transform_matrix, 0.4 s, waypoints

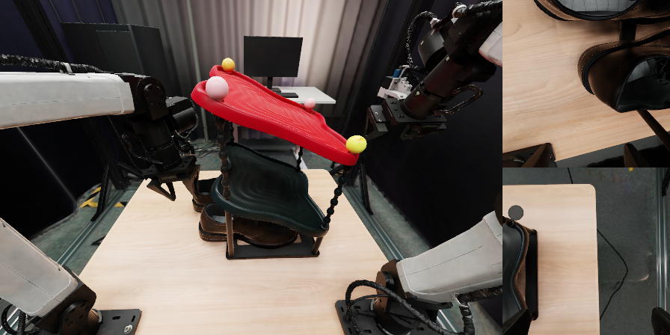R 280 -362 297, 46 -2 -89, -1 -100 2, 94. L 218 139 166, -8 -21 -97, -8 -97 21, 58. Camera -120 -8 487, 82 -4 -58, -4 -100 2
right matrix: 0.887 -0.007 0.461 0.280 0.003 -1.000 -0.022 -0.362 0.461 0.021 -0.887 0.297; gripper: 0.094
left matrix: 0.993 -0.080 -0.083 0.218 -0.095 -0.974 -0.207 0.139 -0.064 0.213 -0.975 0.166; gripper: 0.058

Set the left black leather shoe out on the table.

left matrix: 0.995 -0.083 -0.050 0.223 -0.090 -0.984 -0.155 0.114 -0.036 0.159 -0.987 0.120
